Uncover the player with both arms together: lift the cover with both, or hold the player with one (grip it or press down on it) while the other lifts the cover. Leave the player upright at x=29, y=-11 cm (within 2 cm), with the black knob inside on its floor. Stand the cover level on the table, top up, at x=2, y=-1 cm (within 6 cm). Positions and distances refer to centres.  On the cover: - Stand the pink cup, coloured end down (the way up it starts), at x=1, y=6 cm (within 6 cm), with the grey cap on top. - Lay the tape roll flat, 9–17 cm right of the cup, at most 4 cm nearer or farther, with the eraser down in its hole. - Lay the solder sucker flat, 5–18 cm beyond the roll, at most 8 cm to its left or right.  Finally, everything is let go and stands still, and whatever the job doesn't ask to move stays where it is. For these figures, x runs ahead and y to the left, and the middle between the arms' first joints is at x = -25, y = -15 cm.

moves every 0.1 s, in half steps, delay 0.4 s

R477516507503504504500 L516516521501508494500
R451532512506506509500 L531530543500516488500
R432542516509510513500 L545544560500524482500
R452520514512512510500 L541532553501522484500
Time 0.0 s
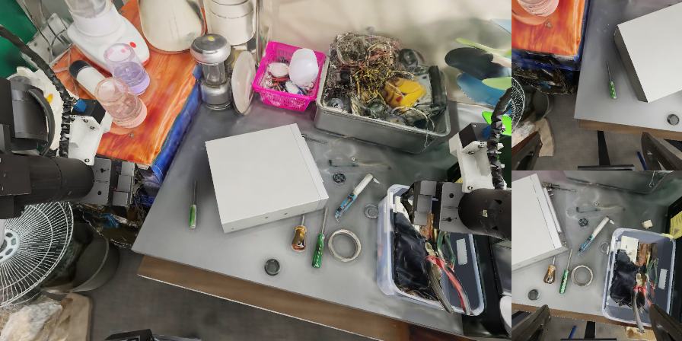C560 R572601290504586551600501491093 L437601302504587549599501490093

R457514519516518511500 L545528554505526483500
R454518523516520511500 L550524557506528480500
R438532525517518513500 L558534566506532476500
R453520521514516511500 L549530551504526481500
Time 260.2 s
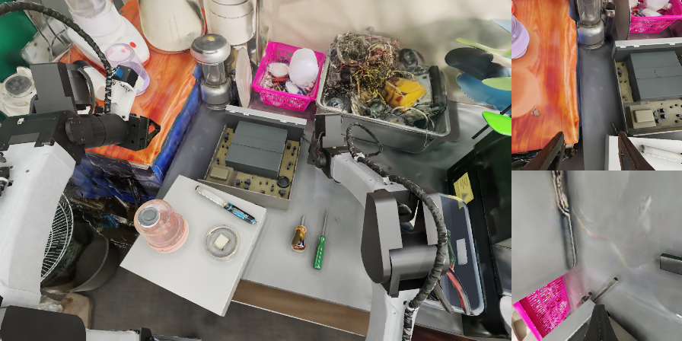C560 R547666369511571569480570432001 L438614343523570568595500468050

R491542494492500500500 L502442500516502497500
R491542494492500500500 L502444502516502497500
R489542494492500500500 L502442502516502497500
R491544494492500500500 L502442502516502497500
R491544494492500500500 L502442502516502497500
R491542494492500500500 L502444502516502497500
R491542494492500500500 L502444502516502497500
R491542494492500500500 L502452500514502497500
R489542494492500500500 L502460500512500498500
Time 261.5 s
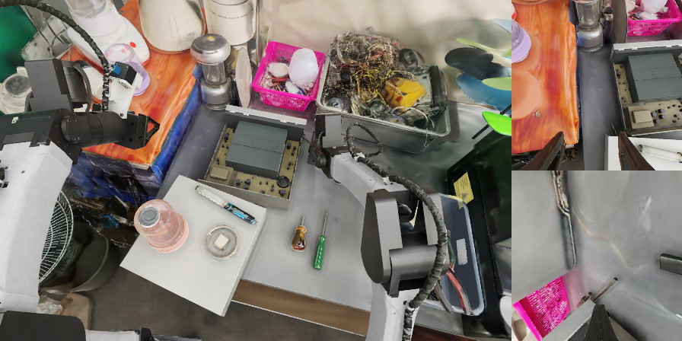C560 R547667369511571569480570431001 L438612343524568569594500467050

R493528495 L500466502510500498500
R493528495 L500466502510500498500
R493530495 L500466502510500498500
R493530495 L500466502510500498500
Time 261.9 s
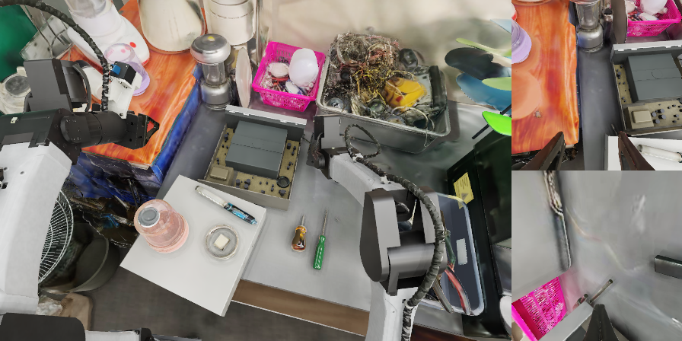C560 R547668369511572569481569431001 L438611342524568569594500467050

R493528495 L500466502510500498500
R493528495 L500470500510500498500
R493528495 L500476500507500496500
R493528495 L500486500
R493528495 L501494504
R493526497 L501496504
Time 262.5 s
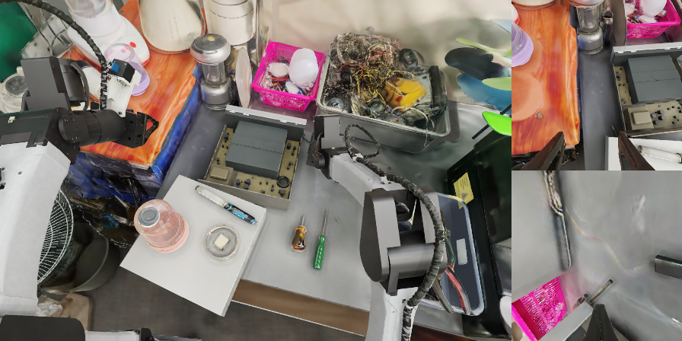C560 R547668369511572569481569431001 L438610343524567570594501467051

R496518499 L501496504
R500506500 L501496504
L499496504
L499496504
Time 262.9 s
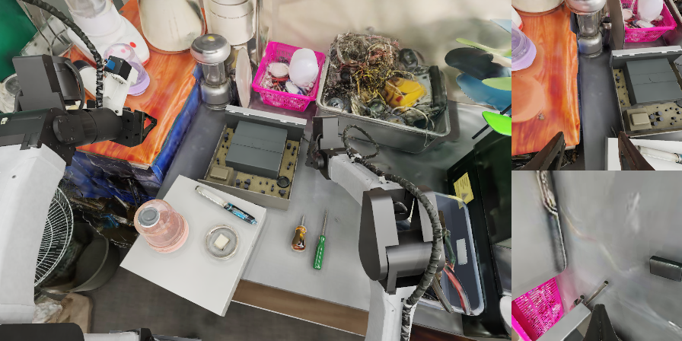C560 R546670368511573568481568430001 L438608342525565571594501467051

L499496504
R500506502 L499496504
R498516500 L499496504
R496526501 L499498504
R494534499
R494536499
R495536497
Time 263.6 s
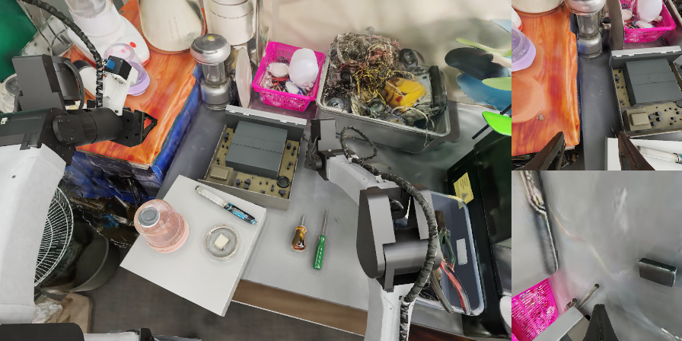C560 R546672368511574567481568429001 L438608342525565571594501466051

R502536500
R508536500494500501500
R513536502490500500500
R515536503490500500500
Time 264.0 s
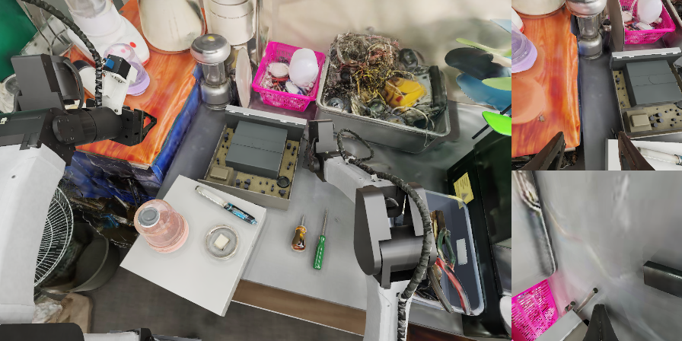C560 R545674370512572569481569431001 L438607343525565572594501467051

R515536501488498500500
R518536498486498501500
R520536498486498501500
R522536498486498501500
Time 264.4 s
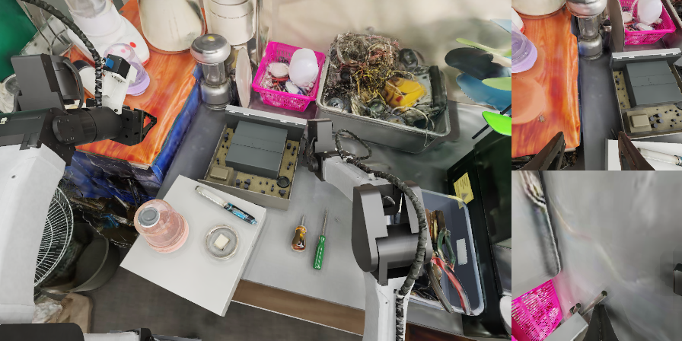C560 R545674373512570571480572433001 L438607343525564572594501467051

R519538492486498501500
R517538493486496501500
R517538495486496501500
R517538495486496501500
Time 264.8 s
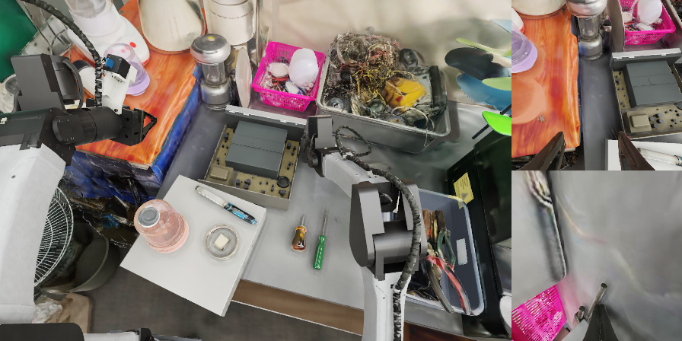C560 R546674376512569571480572434001 L438607343525564572594501467051

R516538489486496501500
R511538484486496501500
R508538480486496501500
R508538480486496501500
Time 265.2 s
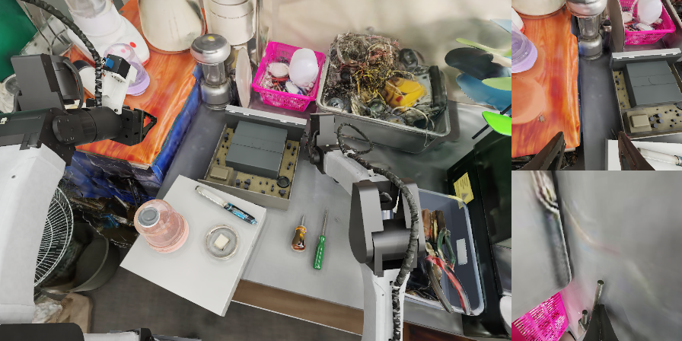C560 R547674378512569571480572434001 L438607343525564572594501467051

R508538480486496501500
R508538480486496501500
R508538480486496501500
R508538480486496501500
R509536482486498501500
R507534482488500500500
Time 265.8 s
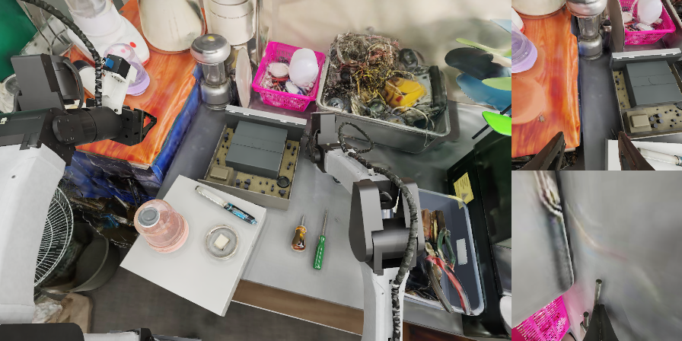C560 R548674379512569571480572434001 L438607343525564572594501467051

R506534480487500498500
R507534482487500498500
R507534482487500498500
R504510471487502498511
